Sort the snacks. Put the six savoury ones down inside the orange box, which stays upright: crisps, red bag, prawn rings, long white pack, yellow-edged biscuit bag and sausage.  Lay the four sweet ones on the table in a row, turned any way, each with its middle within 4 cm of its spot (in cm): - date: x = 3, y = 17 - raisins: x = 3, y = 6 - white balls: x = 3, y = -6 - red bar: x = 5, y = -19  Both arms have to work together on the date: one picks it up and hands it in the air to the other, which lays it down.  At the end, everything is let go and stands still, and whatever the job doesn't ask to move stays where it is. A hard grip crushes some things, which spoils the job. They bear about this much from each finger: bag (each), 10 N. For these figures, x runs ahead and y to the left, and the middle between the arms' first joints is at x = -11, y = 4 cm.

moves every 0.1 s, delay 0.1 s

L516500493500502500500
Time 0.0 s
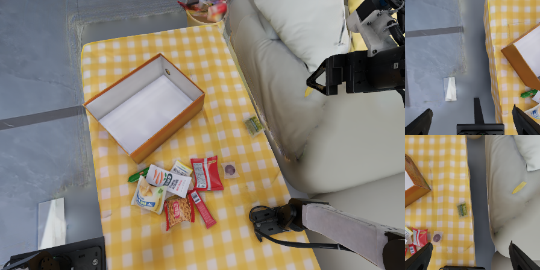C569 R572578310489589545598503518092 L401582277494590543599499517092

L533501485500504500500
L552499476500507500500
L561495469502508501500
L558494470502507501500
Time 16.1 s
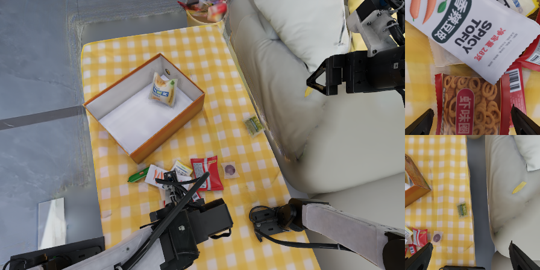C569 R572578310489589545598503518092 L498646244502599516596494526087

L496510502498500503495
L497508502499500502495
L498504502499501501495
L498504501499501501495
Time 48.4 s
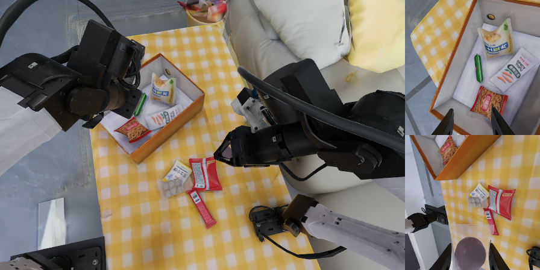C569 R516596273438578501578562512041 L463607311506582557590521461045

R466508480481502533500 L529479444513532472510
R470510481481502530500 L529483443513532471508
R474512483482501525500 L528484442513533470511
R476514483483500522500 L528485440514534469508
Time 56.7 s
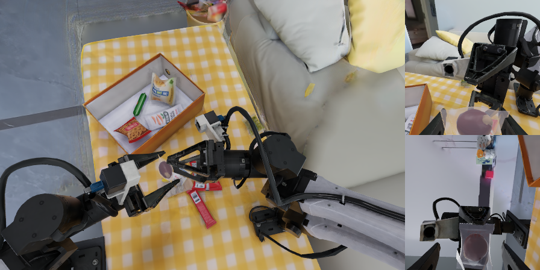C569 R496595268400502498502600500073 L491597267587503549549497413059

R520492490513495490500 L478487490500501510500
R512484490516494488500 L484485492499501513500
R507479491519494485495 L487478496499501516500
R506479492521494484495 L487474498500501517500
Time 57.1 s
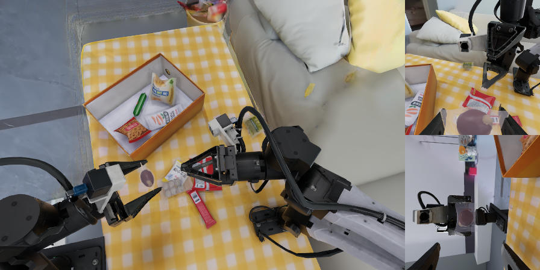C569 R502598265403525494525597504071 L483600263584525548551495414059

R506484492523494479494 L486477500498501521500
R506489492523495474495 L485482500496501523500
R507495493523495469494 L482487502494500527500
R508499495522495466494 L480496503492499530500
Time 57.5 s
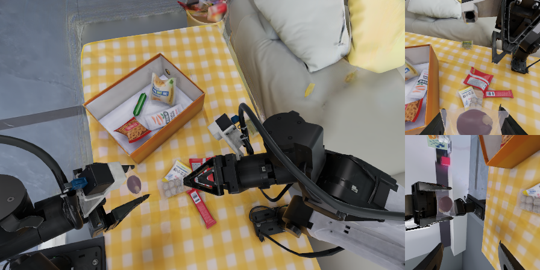C569 R505598259418557491555581520063 L477599259574555539550495414059

R509504495522495465494 L478503504491499533500
R510507496522496465500 L477508502490499534500
R512515494521496464494 L475520498488500535500
R513521494520496463494 L474530495486501535500
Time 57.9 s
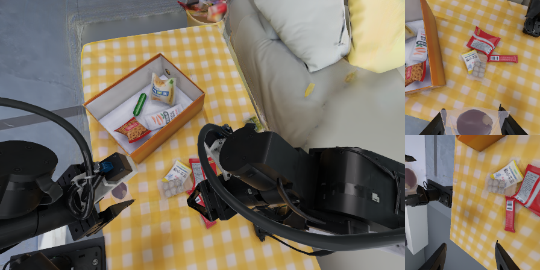C569 R509602252453588494580545540055 L469606256544587523553495416059

R516538494519496464494 L476547494487502530500
R517551493518496465500 L480558494490502524500
R515564497513498475500 L486570493494503515500
R515576501508500483500 L491575494497503509500
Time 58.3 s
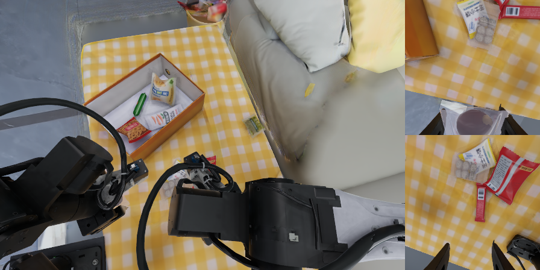C569 R513619246490599506584505554049 L462625253519598508554496416059

R507565505504502493500 L495569497499502505500
R502551505502502498500 L497564497499502504500
R501528504502502499500 L500548500501502502500
R506514503502502497500 L501534502501502501500
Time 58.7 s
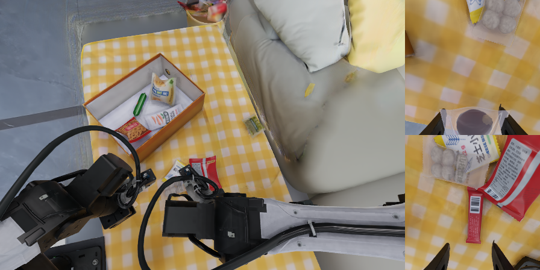C569 R512637247492599509584502554049 L462648253518598508554497416059

R506505502501502498500 L501517502
R504504502 L500508500
R505504502 L499503500
R505503501 L499502500
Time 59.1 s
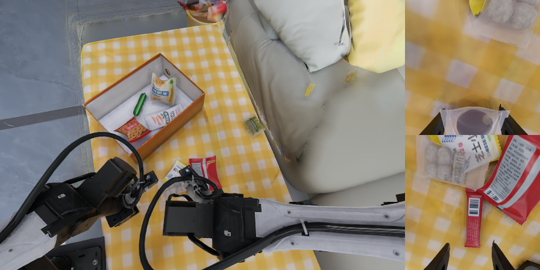C569 R512638247493599509584501554049 L462651254518598508554497416059

R504502501 L500502500501502501526
R502501501 L500502500501502501526
R502501501 L499502500501502501513
hold
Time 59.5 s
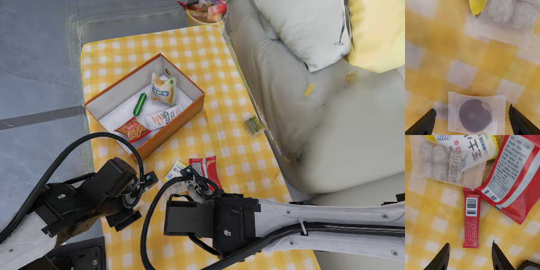C569 R513638248494599510585500553049 L462652254518598509553498415084

hold
hold
hold
hold
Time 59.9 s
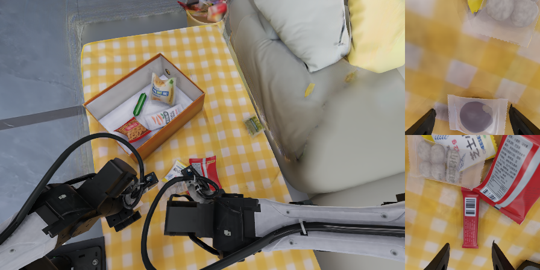C569 R513639248494599510585500552049 L462652254517598509552499415084

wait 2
R501511500500500499500
R502522501500500498500
R501530502
R501531503
R498525504500500499500
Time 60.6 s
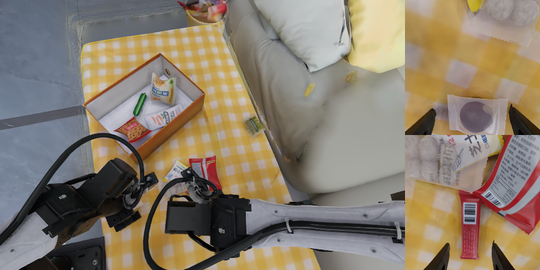C569 R513647248495599510585499552049 L462652254517598509552499415084

R497521504500500500500
R498513503
R500507503
R500502502500500500495
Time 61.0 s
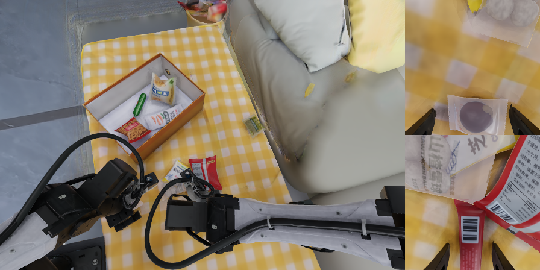C569 R513651248494599510586500552049 L462652254517598509552499415084

R499502502500500500495
R499502502500499500493
R499501502500499500493
R500501501500499499493
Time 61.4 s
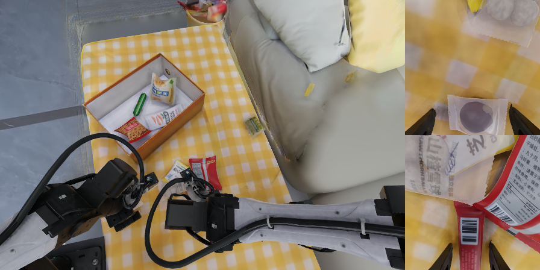C569 R512651249494599510586500551039 L462652254517598509552499415084

R500501501500500499493
R500501500500500500493
R499500500500500500493
R500500500500500500493
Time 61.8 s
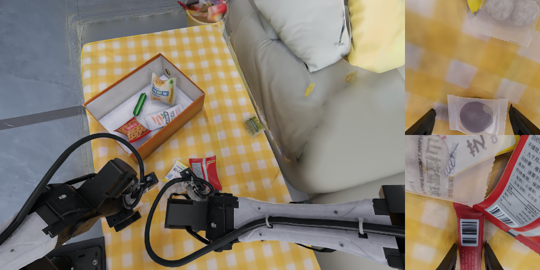C569 R512652249494599510586500552029 L462652254517598509552499415084

R500500501500500500493
R500500501500500500493
R500500500500500500495
R500500501500500500495
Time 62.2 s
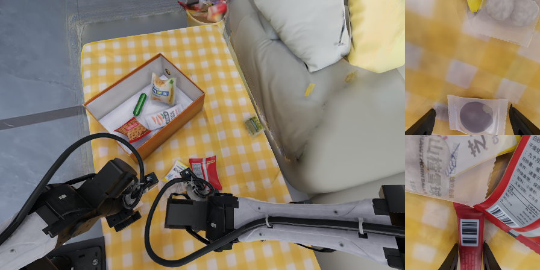C569 R512652249494599510585500552028 L462652254517598509552499415084

R504498494500500500506
R508495487
R509487485
R509479484
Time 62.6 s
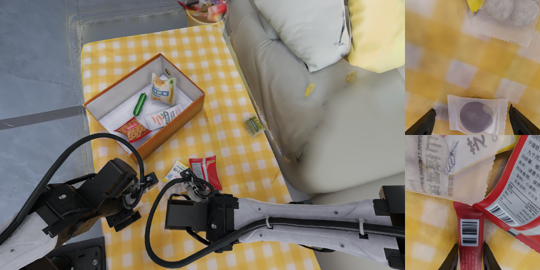C569 R514651247497599510585498552028 L462652254517598509552499415084

R502471489500501503500
R495466492500501505500
R487472495500501507500
R485479495500500508500
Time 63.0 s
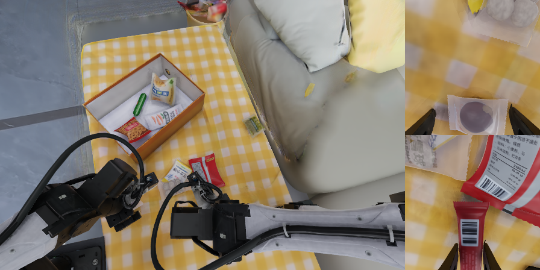C569 R517645246499599510586496551028 L462652254517598509552499415084

R489486495500500506500
R491487495500500505500
R490487495500500505500
R490487495500500506500
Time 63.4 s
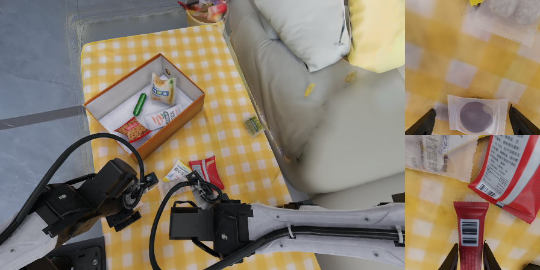C569 R517644246499599510586496551028 L462652254517598509552499415084

R491490496500500505500
R496494498
R498498499
hold
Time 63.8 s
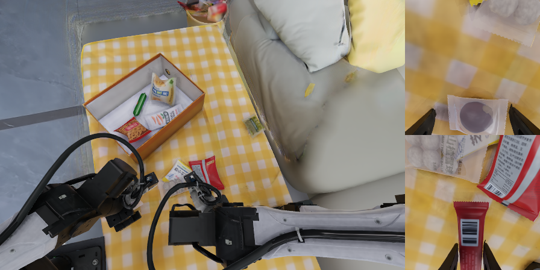C569 R515642245494599510586500551028 L462652254517598509552499415084

hold
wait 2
R506495505500498500500 L503484503501500499500
R512490511500496500500 L505469506502500498500
R526490525500494500500 L510450510503500498495
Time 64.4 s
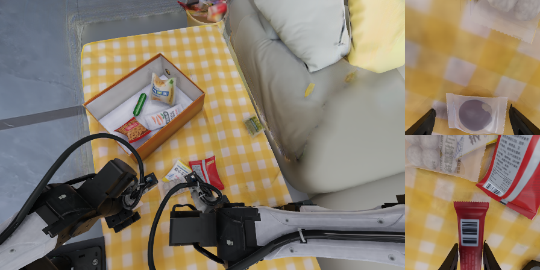C569 R516640245494599510585500552028 L460651252515599506552497415084

R540494537500494499500 L517436516506501497495
R552503542500493497500 L528443516505504500500
R555508540499492495500 L536454516504506503500
R552512535497491495500 L548474516501510509495
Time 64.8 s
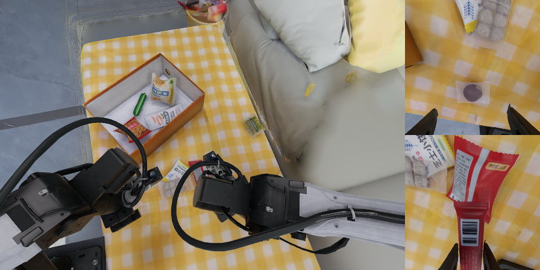C569 R529636260491599514587501550028 L468633255514599507547500412080

R548515529496491495500 L554488517499512513495
R544521523495491496500 L548501514498511512495
R541526519494492496500 L538507512498508511495
R530533512494494498500 L521513508500504506495
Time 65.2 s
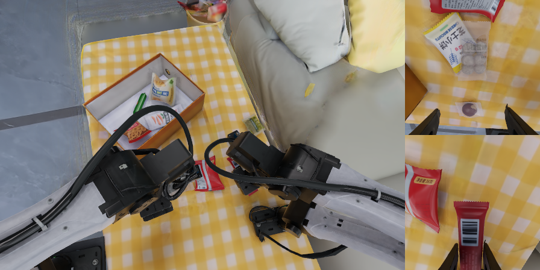C569 R544639273495599514587497548028 L485634259500600501534501406072

R520537505494495499500 L511517507501502502500
R510537497494495500500 L503510505
R505536494494497500500 L499506502
R503526492494497500500 L498504501
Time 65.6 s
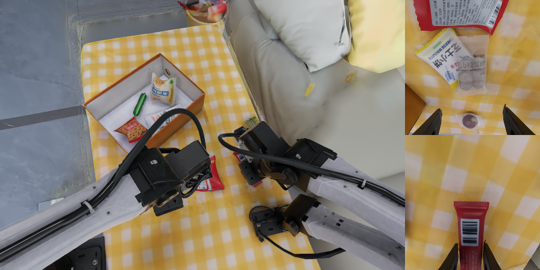C569 R547647278494599516586497551028 L487638259499600501532501405069

R505518490494499499500 L498502502
R504513490494499500500 L498502502
R504512490495499500500 L498502502
R504512490494499500526 L498502501
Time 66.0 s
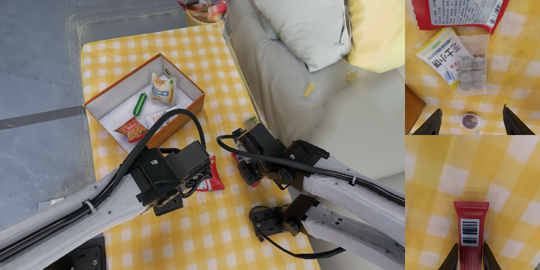C569 R547649277494599515586497551028 L487638260499600501532501405069

R504512490494500500526 L499501501
R503509493495500500513
R501505495
R500503497
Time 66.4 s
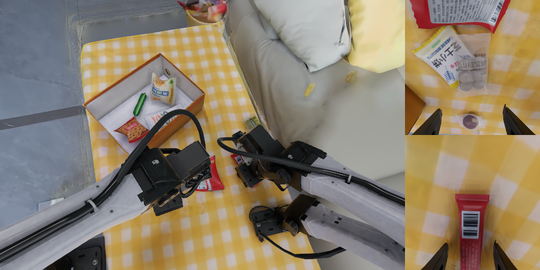C569 R548651275495599511586499552053 L487639260498600501532502405069

hold
hold
hold
hold
